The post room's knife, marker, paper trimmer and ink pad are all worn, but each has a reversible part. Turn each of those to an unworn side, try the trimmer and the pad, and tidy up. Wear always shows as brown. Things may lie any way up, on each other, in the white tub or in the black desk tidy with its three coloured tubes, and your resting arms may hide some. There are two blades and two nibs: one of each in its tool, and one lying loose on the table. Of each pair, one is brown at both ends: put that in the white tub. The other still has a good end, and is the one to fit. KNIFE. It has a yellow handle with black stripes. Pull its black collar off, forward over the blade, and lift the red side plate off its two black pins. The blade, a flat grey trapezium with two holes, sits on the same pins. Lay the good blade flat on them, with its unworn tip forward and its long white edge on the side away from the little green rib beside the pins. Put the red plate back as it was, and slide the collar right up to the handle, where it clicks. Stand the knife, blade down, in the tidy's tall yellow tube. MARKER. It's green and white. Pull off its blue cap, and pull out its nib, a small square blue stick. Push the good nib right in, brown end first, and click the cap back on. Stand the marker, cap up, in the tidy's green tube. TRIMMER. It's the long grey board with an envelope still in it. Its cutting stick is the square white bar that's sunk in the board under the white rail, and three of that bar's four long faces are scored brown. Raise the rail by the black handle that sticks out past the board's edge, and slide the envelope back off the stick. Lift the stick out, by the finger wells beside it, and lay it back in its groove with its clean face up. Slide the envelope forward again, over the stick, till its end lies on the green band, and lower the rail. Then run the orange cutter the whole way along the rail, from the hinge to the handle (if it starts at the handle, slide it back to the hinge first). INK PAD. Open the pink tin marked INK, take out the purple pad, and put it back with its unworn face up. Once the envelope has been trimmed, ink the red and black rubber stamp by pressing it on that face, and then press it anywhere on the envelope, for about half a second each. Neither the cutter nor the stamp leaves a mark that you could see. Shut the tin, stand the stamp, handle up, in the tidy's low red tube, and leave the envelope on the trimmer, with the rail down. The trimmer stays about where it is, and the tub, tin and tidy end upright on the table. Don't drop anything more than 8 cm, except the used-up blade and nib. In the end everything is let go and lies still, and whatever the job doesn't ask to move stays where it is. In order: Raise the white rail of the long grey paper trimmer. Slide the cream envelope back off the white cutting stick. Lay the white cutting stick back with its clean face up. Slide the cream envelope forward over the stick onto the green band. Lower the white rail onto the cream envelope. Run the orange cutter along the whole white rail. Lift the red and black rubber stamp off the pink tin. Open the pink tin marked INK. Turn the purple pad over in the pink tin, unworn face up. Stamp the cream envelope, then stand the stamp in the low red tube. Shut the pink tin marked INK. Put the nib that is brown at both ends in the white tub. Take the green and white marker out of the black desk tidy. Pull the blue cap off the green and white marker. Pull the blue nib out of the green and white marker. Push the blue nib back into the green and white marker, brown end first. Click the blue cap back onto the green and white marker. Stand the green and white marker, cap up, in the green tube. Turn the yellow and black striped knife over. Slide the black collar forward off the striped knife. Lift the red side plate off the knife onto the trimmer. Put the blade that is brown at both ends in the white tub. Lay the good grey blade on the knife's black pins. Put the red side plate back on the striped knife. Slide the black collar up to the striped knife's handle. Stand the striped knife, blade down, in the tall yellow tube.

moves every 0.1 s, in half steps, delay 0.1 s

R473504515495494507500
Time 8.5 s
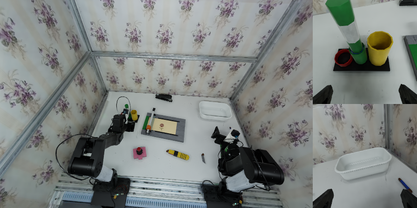C549 R609688360527505596594518473094 L450702386509557582598510482094

R447508529487490513500
R443504532487490513500
R443504536486490517500
R445520533478492520500
R431524539474490523500
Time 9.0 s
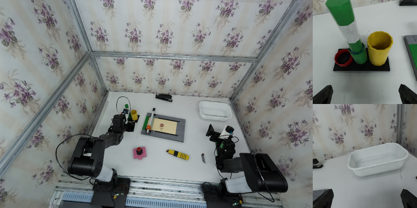C549 R599689366518512598595523480094 L450702386509557582598510482094

R451514529481494516500
R452514527481496516500
R449516529480494518500
R429510539480490520500
R449506531485494515500
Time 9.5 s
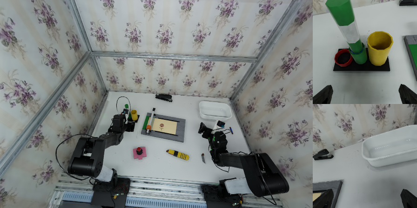C549 R586692372507526596594531485094 L450702386509557582598510482094

R449518529481494516460
R443524530477492516460
R425520539478488520469
R443510530483490516489
R440512526484490518494
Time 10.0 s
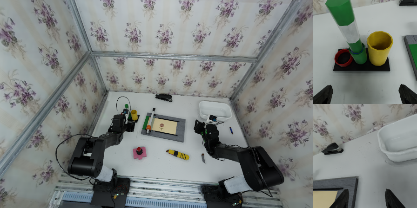C549 R574694379497536593591539488047 L450702386509557582598510482094

R434516528480488518500
R415514538478484522500
R434508528484486518500
R436512524482486518500
R430516527480484518500
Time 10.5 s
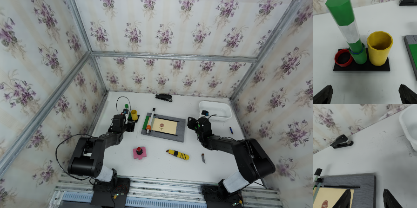C549 R562696385486544589587547490045 L450702386509557582598510482094

R413514536478482520500
R430508525484486518500
R432510523484486518500
R428514525480484518500
R413514536478482520500
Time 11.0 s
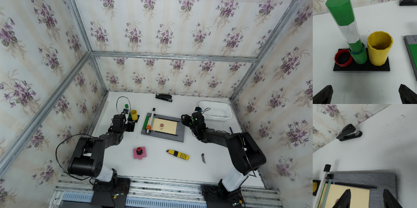C549 R550698392475552582583555491045 L450702386509557582598510482094

R430508523483484516500
R429510519482484518500
R426514521480484518500
R411514535478480522500
R430510521483484516500
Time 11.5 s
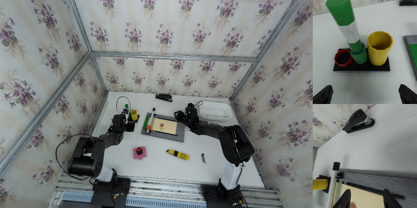C549 R537700399462556573577563492045 L450702386509557582598510482094

R431510517481484516500
R425512519478482518500
R411510531478480522500
R431512517481484516500
R431516511479484516500
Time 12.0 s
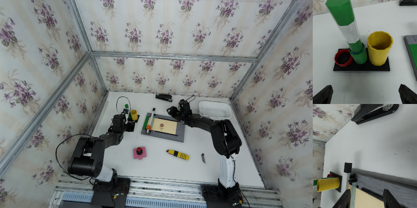C549 R524701406449558564570571492045 L450702386509557582598510482094

R429514513477482516500
R422512522480482518500
R431512515481482516500
R440514504481484512500
R448512501483486512500
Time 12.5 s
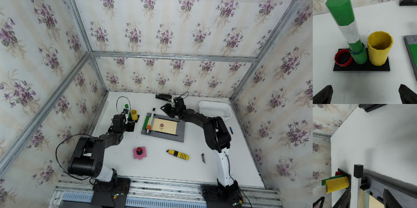C549 R512703412439558554564576491045 L450702386509557582598510482094

R456510500485488509500
R462510500487490507500
R466510499489492507500
R468510499490492505500
R470510497492492505500
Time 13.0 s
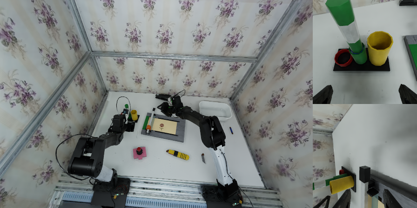C549 R507704414433558547560579488045 L450702386509557582598510482094

R468508499492492505500
R470506499492492505500
R476506496494492505500
R483506494496494502500
R487506491496496502500
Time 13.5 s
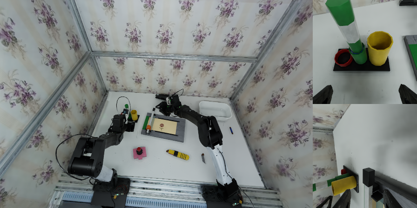C549 R504704415431558544559580487045 L450702386509557582598510482094

R487506493
R487506493
R487506495
R492504497
R496500500
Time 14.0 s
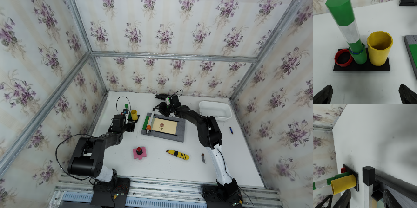C549 R502705414430558542558580487045 L450702386509557582598510482094

R500496502
R500496502
hold
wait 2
R487512511
R472526521
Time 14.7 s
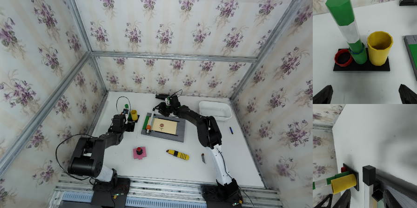C549 R502705414430558542558580487045 L450702386509557582598510482094

R464534524
R465538515
R471534511
R473524517
R485514513
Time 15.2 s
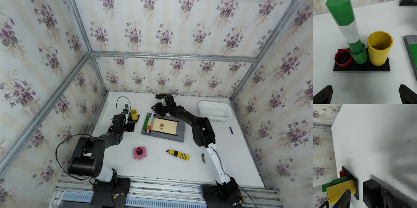C549 R494710418428556541557581488045 L450702386509557582598510482094

R497512508
R502490500505498493500
R500466498511494491500
R498444496521488486500
R495424492527486485500
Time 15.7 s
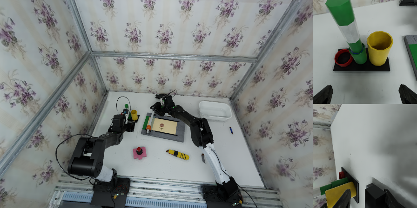C549 R493711419428557540559580490045 L450702386509557582598510482094

R493410489531484485500
R493392487533482487500
R492370483537480488500
R488354479541480490500
R485344471545478490500
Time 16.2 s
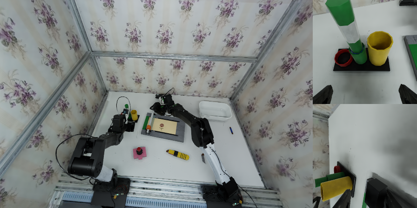C549 R493707416431561539567574503045 L450702386509557582598510482094

R482348462545476490500
R480362456545474490500
R479376452543474490500
R479390448541474490500
R477396444539476490500
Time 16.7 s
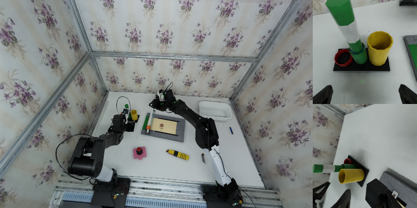C549 R492690411430559542571566525045 L450702386509557582598510482094

R476398438539474490500
R473398432541474490500
R473400426543472488500
R472402420543470488500
R473408422543470490500
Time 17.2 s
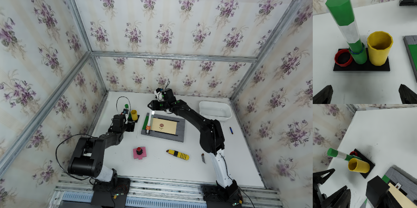C549 R490680402430558543572554544045 L450702386509557582598510482094

R473416424541472490500
R473426422541472490500
R474432422541472490500
R474436414543470488500
R471440408543468486500
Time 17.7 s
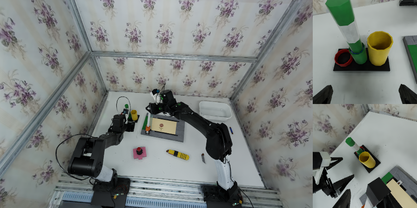C549 R488672391430556544569537563045 L450702386509557582598510482094

R471448408543468486500
R474456412541470488500
R476464416541470488500
R478470420541472488500
R480478418541472486500
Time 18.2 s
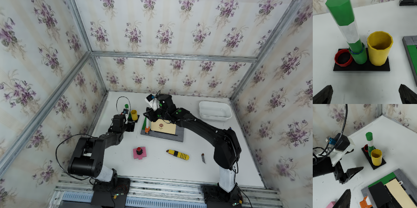C549 R485667376428554544559515579045 L450702386509557582598510482094

R484484417542472482500
R489490423542474482500
R491494429540476482500
R498496440539480484500
R501498448535482485500
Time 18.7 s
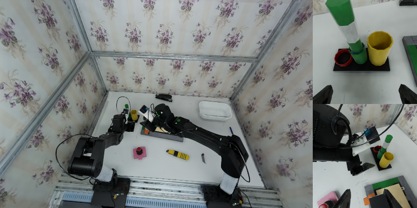C549 R480666362426551543545491589045 L450702386509557582598510482094

R503500451535484485500
R503500451533484485500
R507496465525490490500
R510492481518494494500
R514486497512500499500
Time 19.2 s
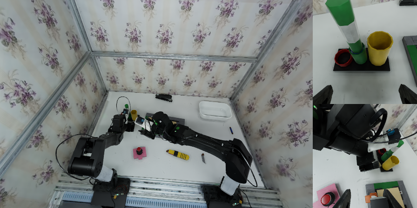C549 R478669353425551541532473591045 L450702386509557582598510482094

R516484500508502499500
R529474491506504501500
R541468486506504501500
R544462482506504501500
R533464489506502501500
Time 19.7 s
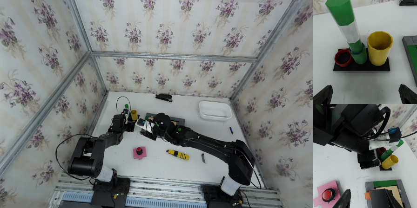C549 R481668351425551542531471591045 L450702386509557582598510482094

R529472491
R527482491
R529488489
R529482489
R529478491
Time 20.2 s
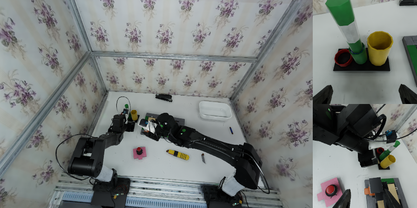C549 R484665349425550542531470590045 L450702386509557582598510482094

R527478491
R527480493
R524486496
R520490498
R518492500
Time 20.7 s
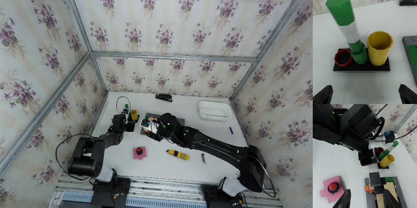C549 R486662347424550542530469590045 L450702386509557582598510482094

R518492502
R516492502
R514490503
R508492501
hold
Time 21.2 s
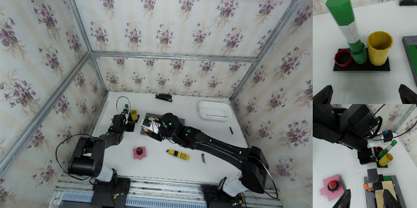C549 R488661347425550543531469590045 L450702386509557582598510482094

hold
R500504502
hold
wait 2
R519520512492510499500 L508476501496500500500
R540540524486520497500 L514454503490502501500
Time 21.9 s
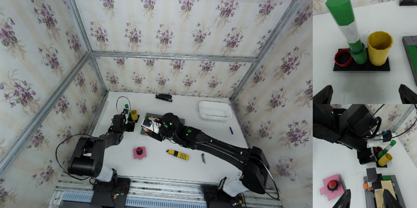C549 R488661347425550544531469590045 L450702386509558581598510482094

R559556533482530498500 L533452511480504502500
R566554536480534498500 L548460516474504502500
R549534527484530502500 L545492506468502503500
R547528528484530504500 L542524494458502506500
R551534529482530504500 L539538490453500509500
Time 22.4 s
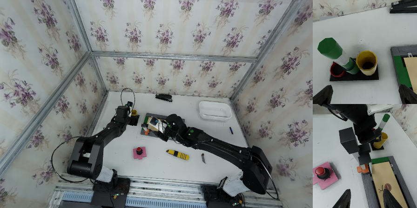C549 R499673353436558550545476586045 L458693391513564576597509477094

R549534526482528504500 L535530493459500508500
R551538529482530504486 L540518494460500506500
R551542527482530502486 L539518492456500506500
R544540524482528502492 L534518495461500508500
R549544527482530502500 L539520492459500508460
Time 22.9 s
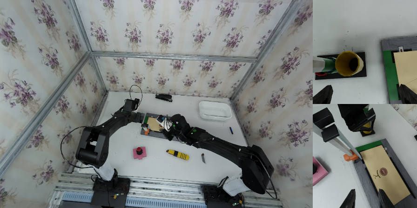C549 R510681359446564554560484578031 L467695394512580559596506472094

R553552529480532500500 L541522486457500508460
R549552526480528500500 L535520487461500508460
R551560527478530498500 L537518484459502508460
R553572527476530496500 L538520482455502508460
R546572524478528496500 L537518484459502508474
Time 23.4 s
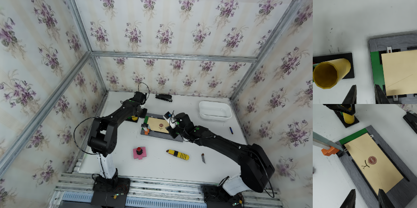C549 R521686364455568558574491567031 L476696396510590542595503469018

R550574521475528494500 L530540477463502508491
R546568520478526496500 L519558468465502507500
R544562520480526496500 L515564472468500505500
R534552515482520498500 L514552481476500504500
R527548509484516498500 L511540485484500502500
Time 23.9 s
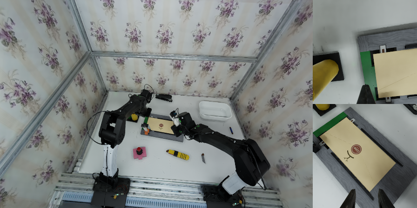C549 R530696369467576556584496555031 L481703397507596526594502467000

R521542508486514497500 L507532487490500501500
R519540508488514497500 L505530489492500499500
R517536508488512497500 L505534489494500499500
R515532509490510499500 L505540487492500501500
R515530509490510499500 L503542488492500501500
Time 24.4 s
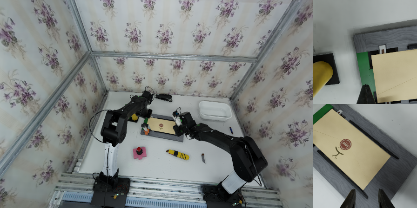C549 R535700371471579555587498549031 L482707396508597523594501467000

R511528507490510499500 L503540490492498501500
R511530507490510499500 L503538488492498501500
R507526505492508499500 L503534488492498501500
R505520506494506499500 L503530488492500501500
R500516504494504499500 L501524488492500501500
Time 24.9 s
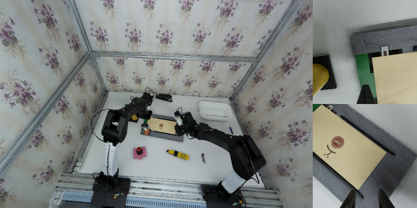C549 R537703372474580553589499545031 L482710397507597523594501467000

R498516504494504499500 L501522486492500501500
R498516504496504498500 L500522484492500501500
R498514504 L502522484492500501500
R498510504 L501520486492500503500
R496502504 L501512492
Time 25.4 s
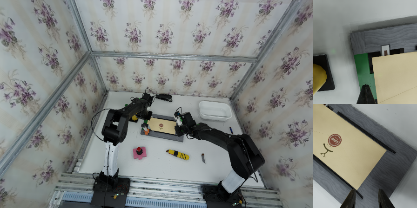C549 R538705372475582552590499543031 L482712396507597522594500467000

R496498504 L501504494
R496498502 L500498496
L498496498
L500496498
hold
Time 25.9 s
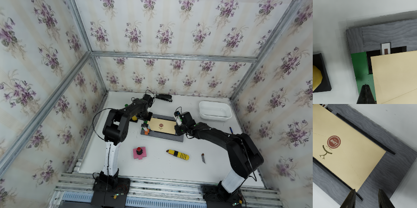C549 R538705373476582552590499543031 L482714395507598520594500467000

L500496502
L500496502
L500496504
L500496504
L500496504
L500496504
L502502504
L502508504
L505514506
L505516506
L502522504
L502528504
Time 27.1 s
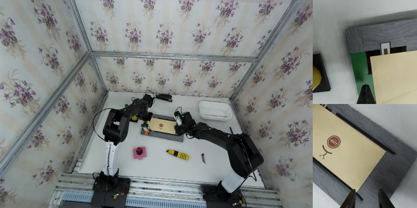C549 R538705373476582552590499543031 L482714395507598520594500467000

L500528502
L500526498
L498522496
L498518496
L498518496
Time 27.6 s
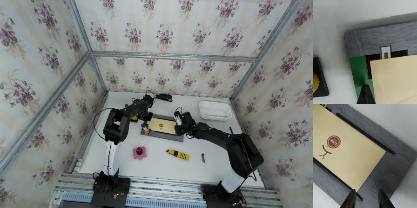C549 R538705373476582552590499543031 L483715396507598521594500467000

L498518496
L497516494
L500512496
L500506498
L500506498
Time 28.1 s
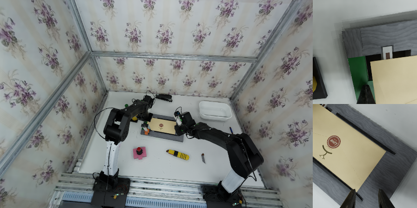C549 R538705373476582552590499543031 L483717395507598520594500467000

L500506498
L500506498
L500506498
L500506498
L500506498
L500506498
L500506498
L500506498
L510506495
L520504494
L529504491
L539504490
L549504487
L553504487
L551504489
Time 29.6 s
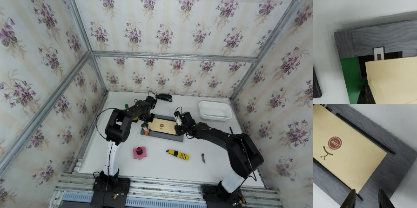C549 R538705373476582552590499543031 L486717395504597522595503468000

L545504490
L537504490496500496500
L529504489496500496500
L525504490
L525504490496500496500
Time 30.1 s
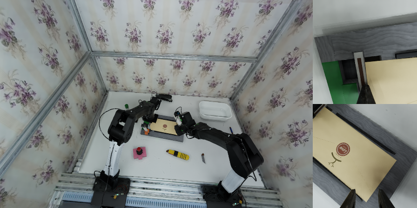C549 R538705373476582552590499543031 L492717394505597523595503468000

L531504489496500496500
L537504488494502497500
L535504489493504495500
L535504489493504493500
L535504489495506490500
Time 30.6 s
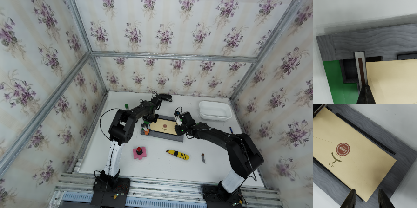C549 R538705373476582552590499543031 L492717394502597523595505470000

L535504489495506490500
L535504489495506490500
L535504489495506490500
L535504489495506492500
L531504489495506492500
L517504492495502494500
L496504498
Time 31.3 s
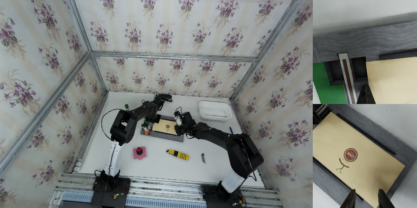C549 R538705373476582552590499543031 L497717393506597522594501467000

L490504499
L488504501
L490504501
L490504501
L492504499
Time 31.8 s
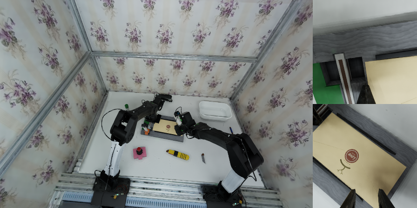C549 R538705373476582552590499543031 L498717392508597521594499467000

L492504499
L494504499
L494504499
L494504499
L494494499
L492482501
L490468501
L488454501
L488454503
L491454509
